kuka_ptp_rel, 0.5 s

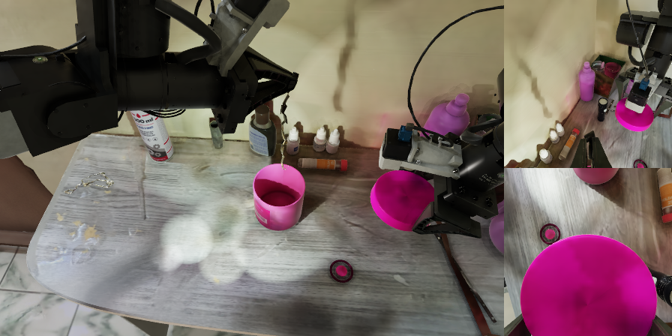R joints -15 91 75 -77 -21 -94, 271 -321 146, 4 36 -93, 98 -20 -3, 88. L joints -47 99 87 -7 18 5, 325 -120 313, 38 -87 -32, -91 -41 2, 6. Camera 3 -113 595, 57 7 -82, 7 -100 -4

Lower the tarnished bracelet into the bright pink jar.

R: GRIP(47.5)
L: PTP_REL {A1 0.12, A2 0.93, A3 -10.03, A4 10.14, A5 0.14, A6 0.90}
L: GRIP(0.0)
